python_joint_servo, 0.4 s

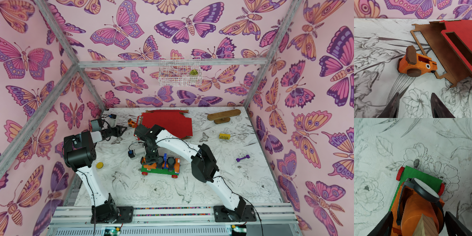R joints 55 135 128 -72 -12 -50, 254 134 115, -8 28 -96, 96 29 1, 69. L joints 18 124 72 4 46 18, 509 349 56, 68 -53 -51, -44 -85 29, 43. Camera -107 -27 906, 63 0 -77, -1 -100 -1
right.servo_j([0.966, 2.350, 2.239, -1.262, -0.212, -0.877])
right.gripper.move(0.069)
left.servo_j([0.319, 2.164, 1.265, 0.077, 0.798, 0.319])
left.gripper.move(0.043)

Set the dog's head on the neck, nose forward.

right.servo_j([0.950, 2.345, 2.360, -1.391, -0.220, -0.895])
right.gripper.move(0.070)
left.servo_j([0.293, 2.216, 1.293, 0.121, 0.780, 0.291])
left.gripper.move(0.042)
